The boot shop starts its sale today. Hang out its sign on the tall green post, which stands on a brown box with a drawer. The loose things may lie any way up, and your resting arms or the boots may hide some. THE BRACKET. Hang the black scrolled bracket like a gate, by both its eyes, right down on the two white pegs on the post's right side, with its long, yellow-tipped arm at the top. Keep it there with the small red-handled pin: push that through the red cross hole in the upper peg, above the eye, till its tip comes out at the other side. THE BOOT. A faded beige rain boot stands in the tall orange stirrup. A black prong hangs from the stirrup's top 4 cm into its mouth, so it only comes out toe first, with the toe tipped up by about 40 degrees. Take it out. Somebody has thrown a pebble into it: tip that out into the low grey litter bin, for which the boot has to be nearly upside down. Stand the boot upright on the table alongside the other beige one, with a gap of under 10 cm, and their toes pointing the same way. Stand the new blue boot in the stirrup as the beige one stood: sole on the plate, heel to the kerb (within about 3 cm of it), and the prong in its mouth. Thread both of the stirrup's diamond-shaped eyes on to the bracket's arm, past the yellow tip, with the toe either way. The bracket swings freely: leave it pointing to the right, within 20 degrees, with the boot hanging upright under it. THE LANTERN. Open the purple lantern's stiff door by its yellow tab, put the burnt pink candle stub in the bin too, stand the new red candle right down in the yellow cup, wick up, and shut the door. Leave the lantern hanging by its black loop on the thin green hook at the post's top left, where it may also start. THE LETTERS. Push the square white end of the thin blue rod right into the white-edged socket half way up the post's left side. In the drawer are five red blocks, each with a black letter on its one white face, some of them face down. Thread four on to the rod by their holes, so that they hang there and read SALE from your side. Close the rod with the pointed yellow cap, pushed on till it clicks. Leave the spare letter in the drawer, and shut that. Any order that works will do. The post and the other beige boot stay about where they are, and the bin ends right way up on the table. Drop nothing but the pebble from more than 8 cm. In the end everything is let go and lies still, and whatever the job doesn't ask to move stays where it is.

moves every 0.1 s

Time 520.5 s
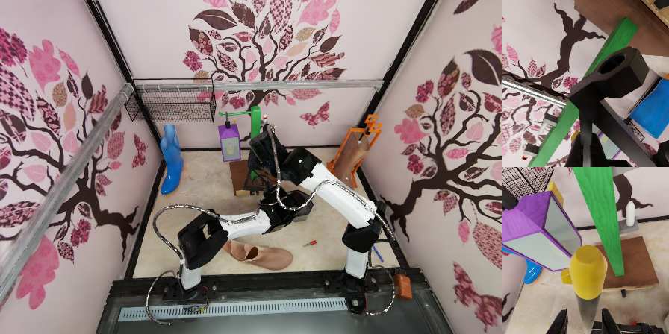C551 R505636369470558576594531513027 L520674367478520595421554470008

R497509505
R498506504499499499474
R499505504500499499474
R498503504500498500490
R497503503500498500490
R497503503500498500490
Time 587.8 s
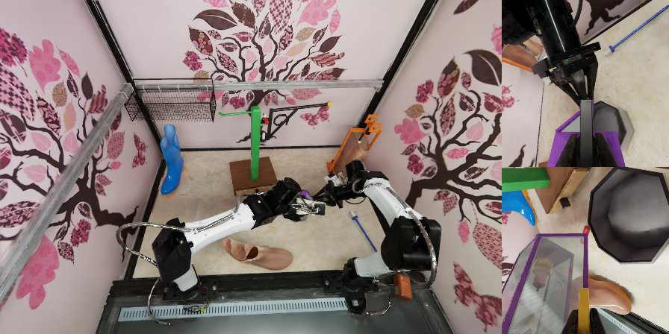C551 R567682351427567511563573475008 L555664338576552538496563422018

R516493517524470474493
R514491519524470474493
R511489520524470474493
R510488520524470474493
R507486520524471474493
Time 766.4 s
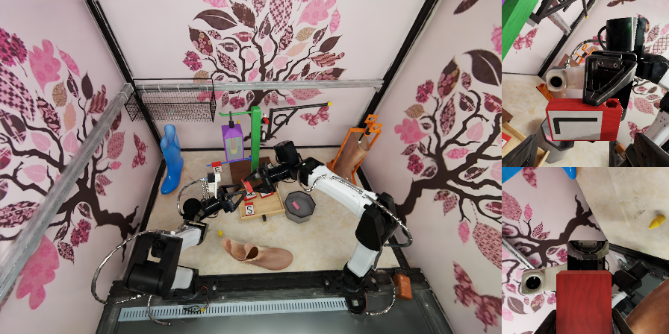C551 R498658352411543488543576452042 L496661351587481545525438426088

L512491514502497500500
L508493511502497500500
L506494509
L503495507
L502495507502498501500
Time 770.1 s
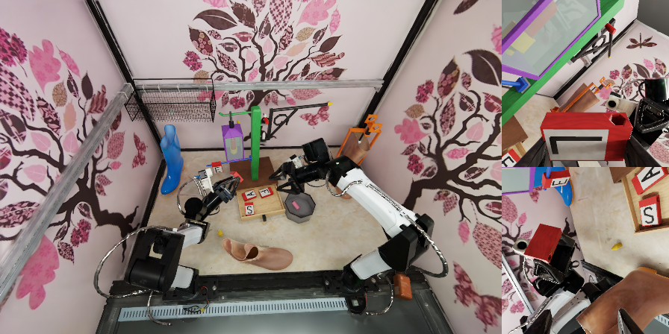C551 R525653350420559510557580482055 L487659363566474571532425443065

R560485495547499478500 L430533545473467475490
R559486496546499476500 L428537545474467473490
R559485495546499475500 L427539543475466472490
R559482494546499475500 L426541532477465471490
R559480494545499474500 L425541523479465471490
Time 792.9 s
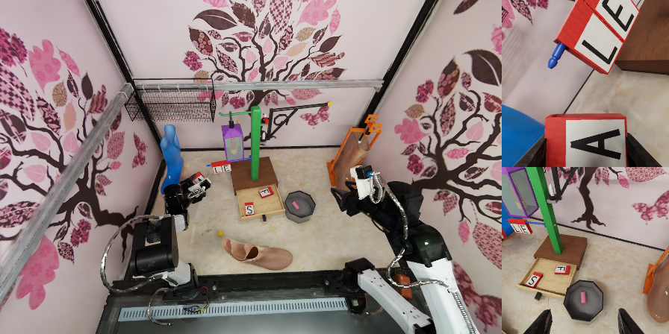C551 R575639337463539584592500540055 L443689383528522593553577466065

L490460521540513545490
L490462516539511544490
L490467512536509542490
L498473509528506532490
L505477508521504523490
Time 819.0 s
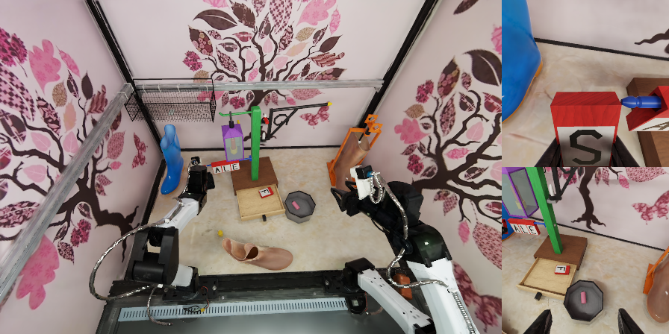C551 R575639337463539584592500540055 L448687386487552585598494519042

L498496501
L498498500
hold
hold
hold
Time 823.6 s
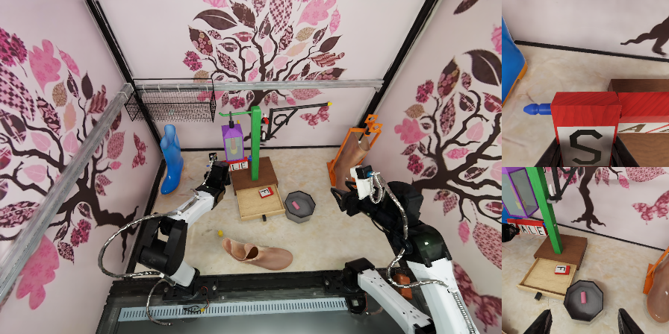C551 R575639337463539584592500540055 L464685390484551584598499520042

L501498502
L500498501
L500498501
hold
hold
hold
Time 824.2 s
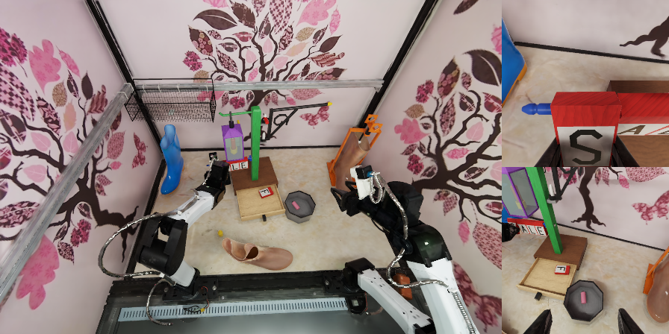C551 R575639337463539584592500540055 L464684390484551585598498520042

hold
hold
L500501500500501500514
L500501500500501500513
L500501500499501500512
L499503498
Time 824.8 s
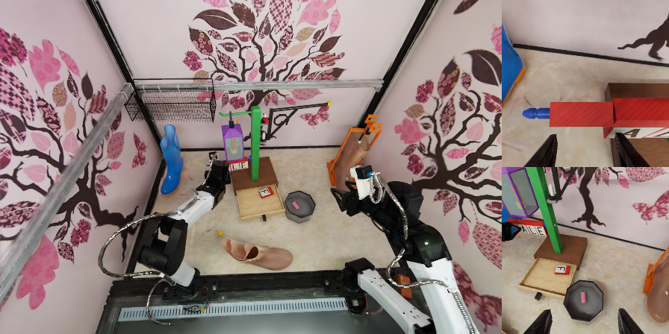C551 R575639337463539584592500540055 L464684390485550585598497519053

L500504498
L500504498
L499503492497500501500
L497503487496499502500
L501498476495501502500
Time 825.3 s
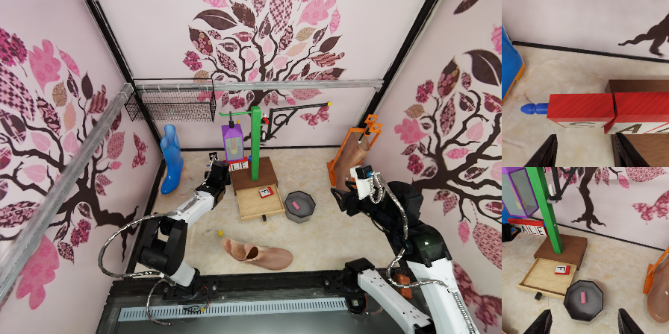C551 R575639337463539584592500540055 L464684389485552584598498519053

L505492465495503502500
L509502450490514504500
L510517440483523507500
L507539430477533510494
L507551424473539511494
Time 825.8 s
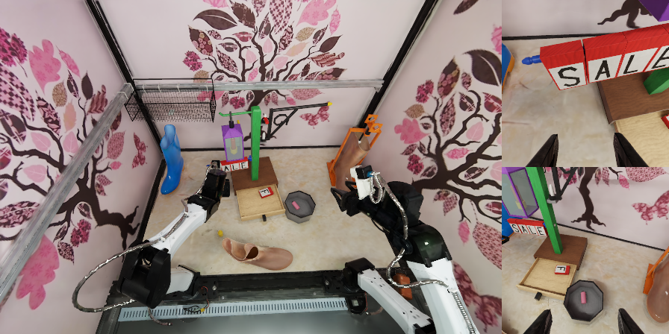C551 R575639337463539584592500540055 L468684371502560580600503495050

L504558418472543511493
L501558416472543510500
L501556415474543509500
L502554414475543507500
L500550423479538505500
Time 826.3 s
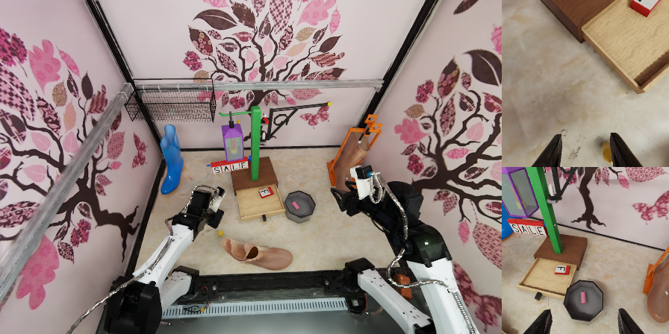C551 R575639337463539584592500540055 L466701343525581553586507449045

L498546432481532504500
L498535451486521502500
L498526466490512501500
L499516479494506500500
L500511485495504499500
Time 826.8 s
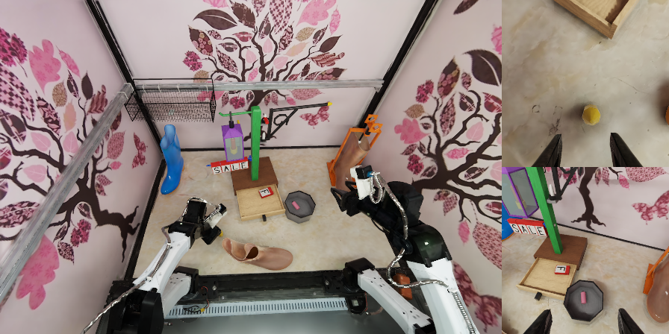C551 R575639337463539584592500540055 L465711331531588537573503432045

L500508488496502499500
L500507489496501499500
L500507489496501499500
L500508489495501499500
L500507490496500499500
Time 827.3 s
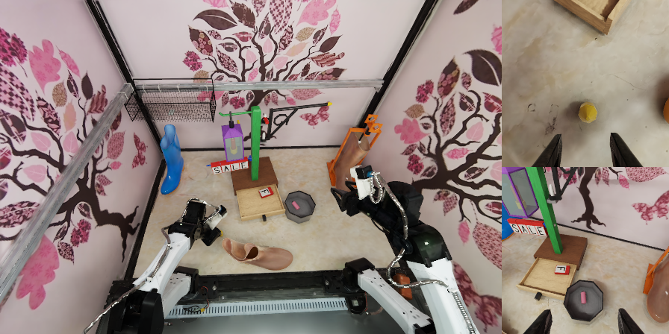C551 R575639337463539584592500540055 L465712329532588535572501431045

L500505494497500499500
L500502497
hold
hold
hold
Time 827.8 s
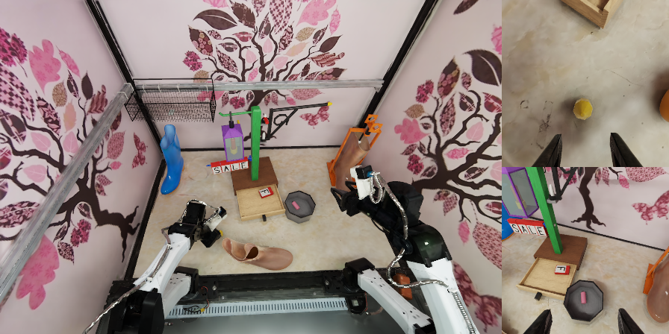C551 R575639337463539584592500540055 L465713328533589533572499431045

hold
L502501503502506500500
L504501505504512500500
L505507510505519500495
L505511514507524500495
L506515517506521500500
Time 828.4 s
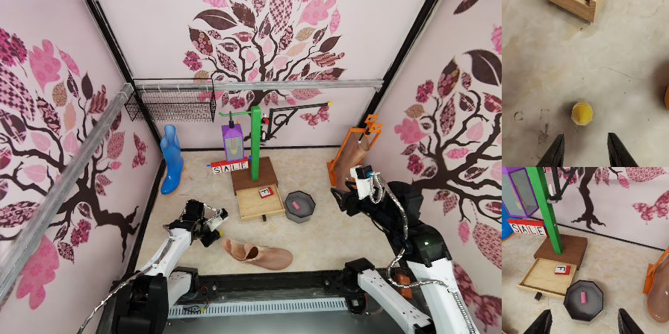C551 R575639337463539584592500540055 L465717329537589527561499421040

L506516518506516499500
L508515517505509499500
L508515514504503499500
L508513509503501499500
L508512506502501499500
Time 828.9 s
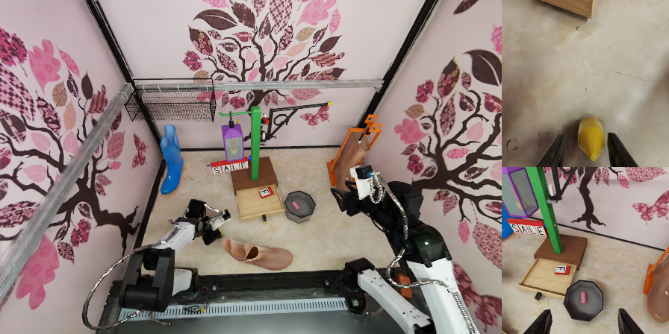C551 R575639337463539584592500540055 L467723332539589525553500415040

L507509503500501500500
L506507501
L504504500
L503503500
L502502500499499500460
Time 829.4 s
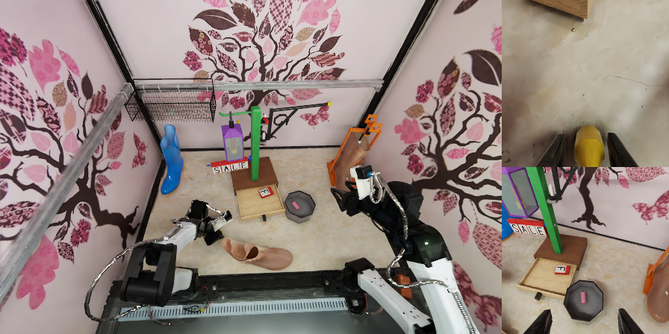C551 R575639337463539584592500540055 L468725332540588524552500414031

L502502500499499500460
L502502500499499500480
L502502500499499500479
L501502500499499500479
L500499496497499500490
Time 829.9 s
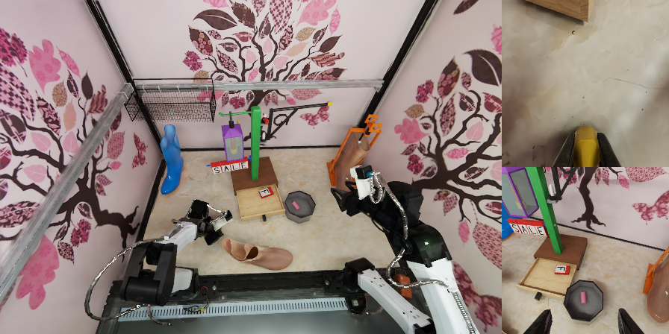C551 R575639337463539584592500540055 L469725333540588524552500415021

L499496491495500501490
L499488491496500501490
L499479492496500501490
L499475501501500500490
L500475508504500500490
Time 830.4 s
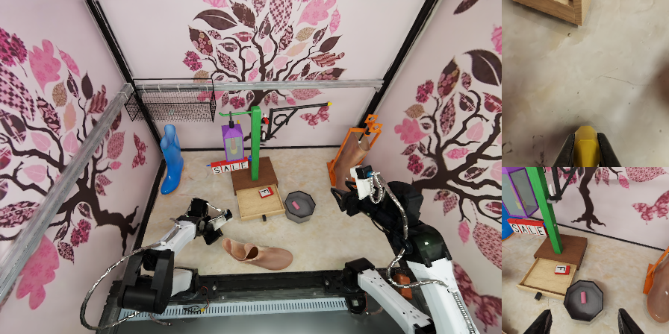C551 R575639337463539584592500540055 L469721331540589522552498415021

L499484506
L499490503
L499492502
L499492503
L499492504
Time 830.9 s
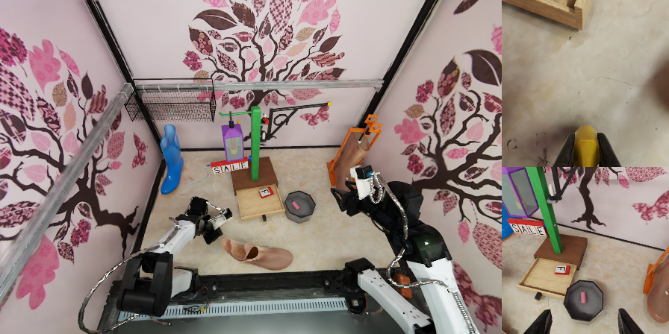C551 R575639337463539584592500540055 L469719331540589522552497415021

L499492505
L499493505
L499496503
hold
hold
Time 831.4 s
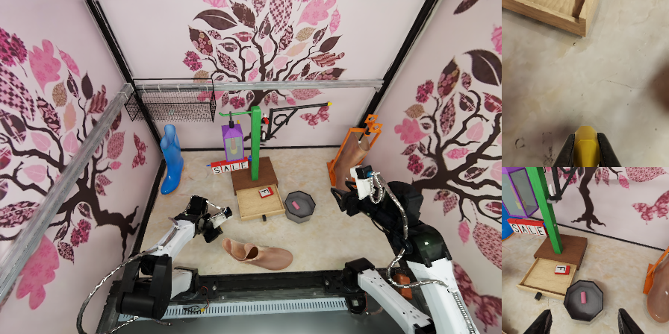C551 R575639337463539584592500540055 L469717332540588524552499415021

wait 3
L501498501498498498490
L502496502496495495490
L502492506491488491490
L501490509487483486490
L500486516482476480490
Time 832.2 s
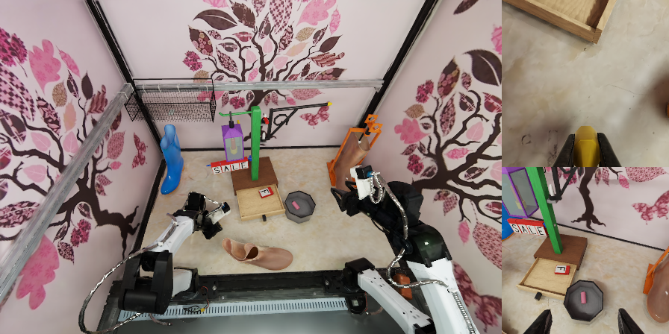C551 R575639337463539584592500540055 L468715335543587523561491421021

L499482520479471476490
L498479525477468473490
L498477526475466471490
L496476527474466469490
L496475528473466468490
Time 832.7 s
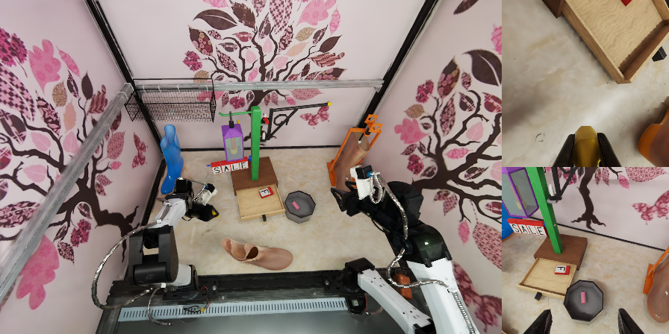C551 R575639337463539584592500540055 L463706349557578525579457456021

L495474529473467468490
L494474529472467467490
L492474529471468466490
L491474530471468465490
L489473531470469465490
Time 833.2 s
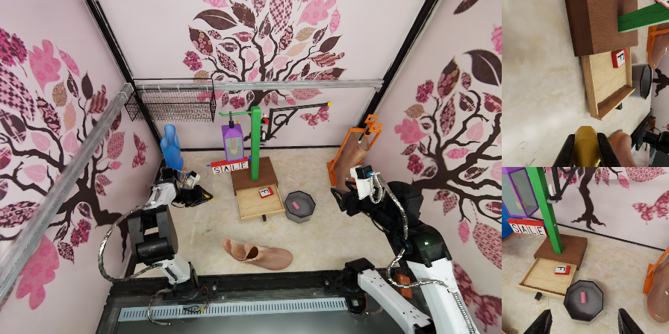C551 R575639337463539584592500540055 L457696363570564531566425504021

L488473531470470464490
L486472532470472463490
L484472532469472462490
L482472533468474461490
L481471534467475461490
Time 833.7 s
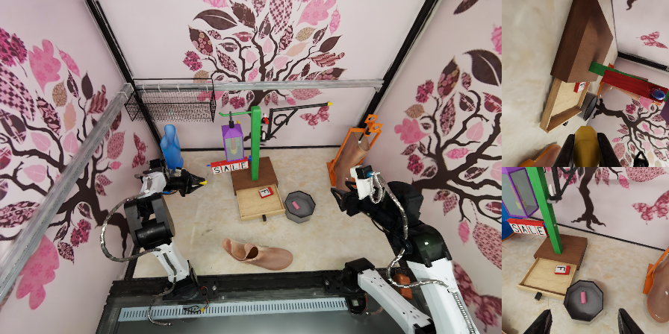C551 R575639337463539584592500540055 L449685378578547541527415546021

L478472535469477462490
L475473535470479462490
L484480530478484470490
L493486525485489478490
L508494515492495486490
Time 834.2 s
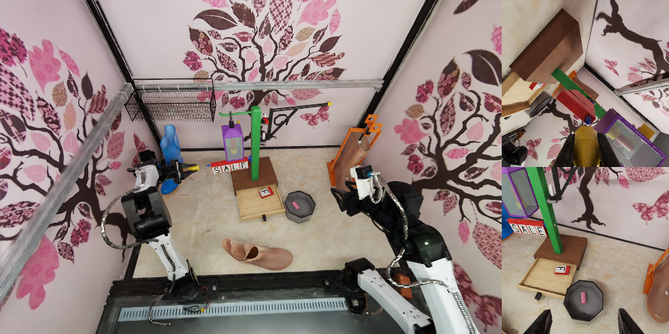C551 R575639337463539584592500540055 L441677390580534550488427568021

L515498510496498491490
L517501503497501494490
L517501498498502495490
L510496498500501496490
L506496497500501497490
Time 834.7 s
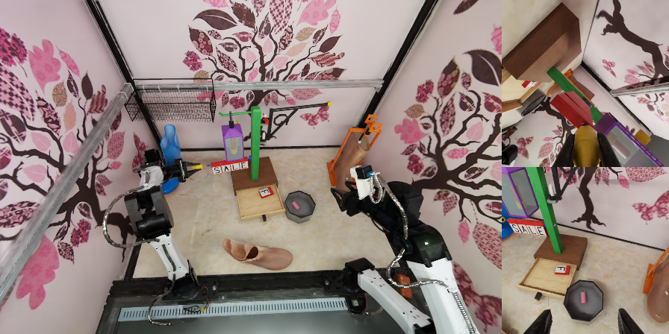C551 R575639337463539584592500540055 L445678392581532549485430570021

L504496497500501497490
L504495497500501497490
L504495497500501497490
L504495497500501497490
L504496497501501497490
L504497498
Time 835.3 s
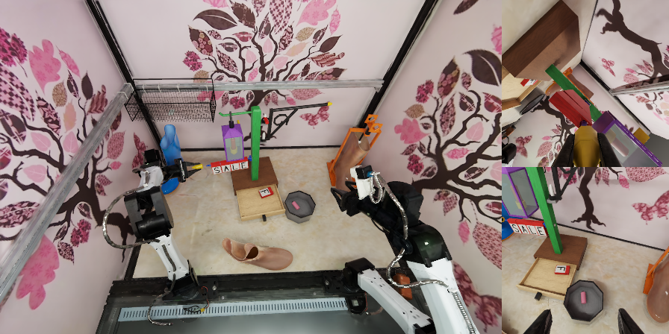C551 R575639337463539584592500540055 L445677391581531549484430570021

L503498499
hold
hold
hold
hold
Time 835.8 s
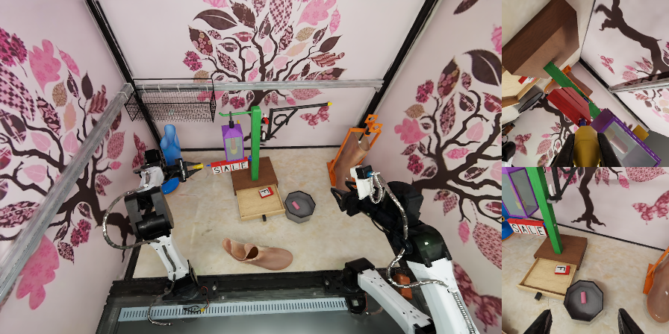C551 R575639337463539584592500540055 L446676391582529549484430570021

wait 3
L501501499
L502501499
L503500499
L504499499
L505498499
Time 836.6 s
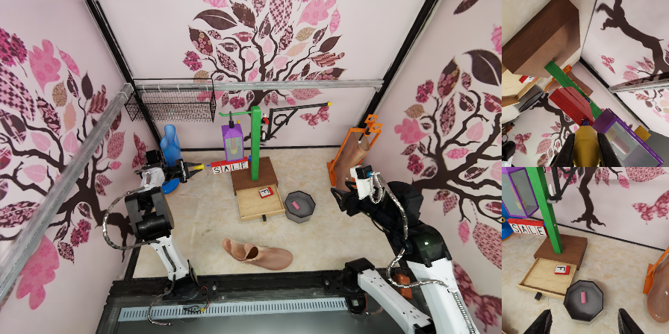C551 R575639337463539584592500540055 L447677391582529549483431570021

L505498500
L505499501
L504499502
L502500501
L501500501
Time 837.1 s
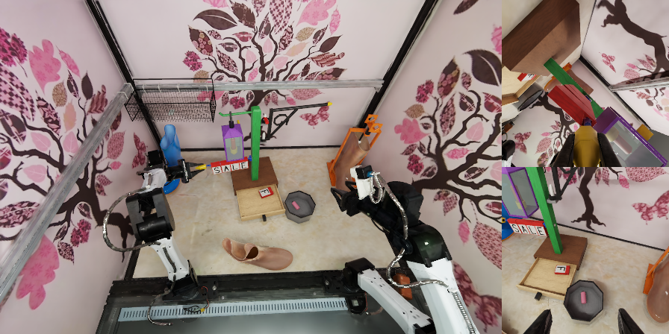C551 R575639337463539584592500540055 L449677390583529548483431570021

hold
hold
L499501502
L499501502
L499501501
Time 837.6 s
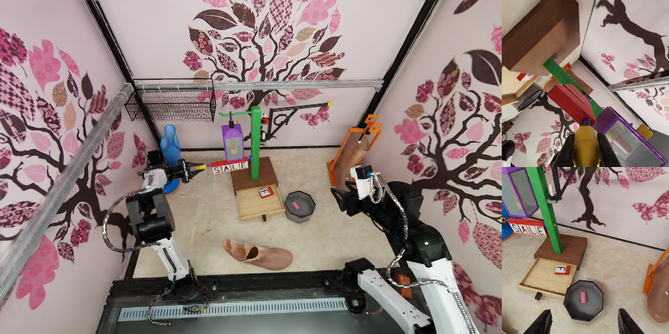C551 R575639337463539584592500540055 L450676390583529549483430570021

L499501501
hold
hold
hold
hold
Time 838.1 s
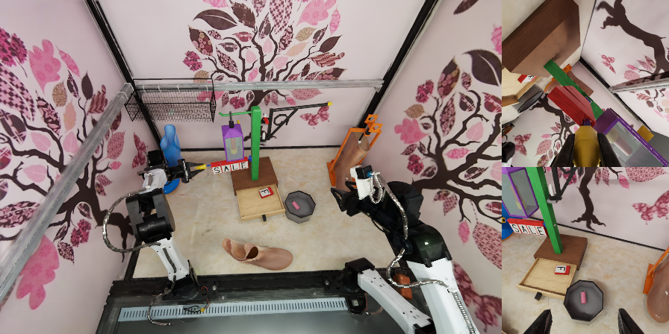C551 R575639337463539584592500540055 L449677390582530549483430570022

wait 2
L500500501
hold
L500500502
L500500503
L501500503
L501500503
L500500502
hold
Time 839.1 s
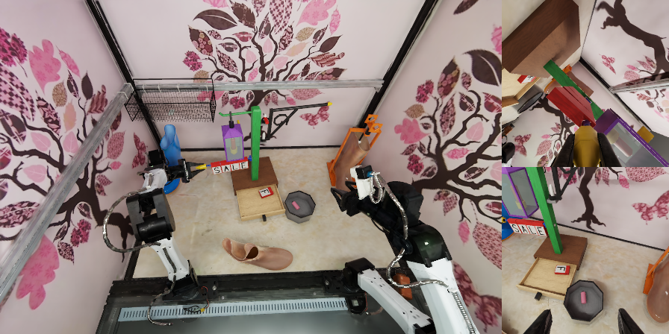C551 R575639337463539584592500540055 L450677391582530549484430570022

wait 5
L500501502
L500501502
L499501502
L499502502
L499502502
L499503501
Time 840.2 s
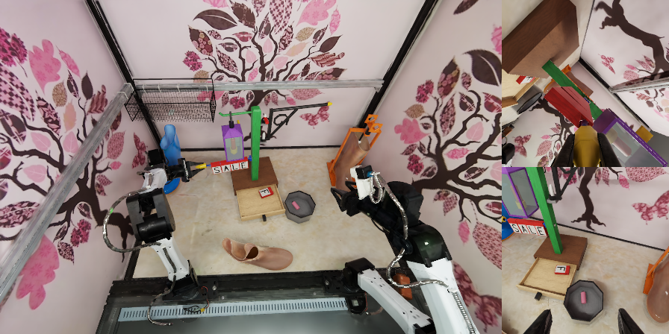C551 R575639337463539584592500540055 L449676391582530549484430569022

L499503501
L500503500
L500503499
L500502499
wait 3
L500501500
hold
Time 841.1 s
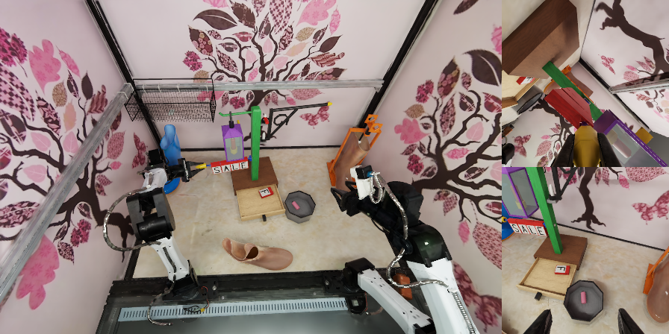C551 R575639337463539584592500540055 L449677392582530549484430570022

L502500501
L503499501
L505499501
L506499502
L507499502
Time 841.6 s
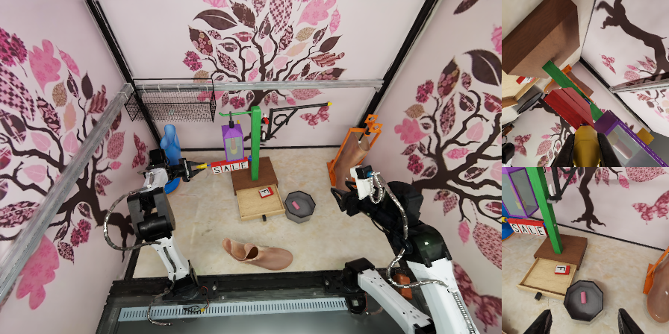C551 R575639337463539584592500540055 L450677392582530549484430570022

L507499502
L507500501
L507499501
L507498501
L506498501
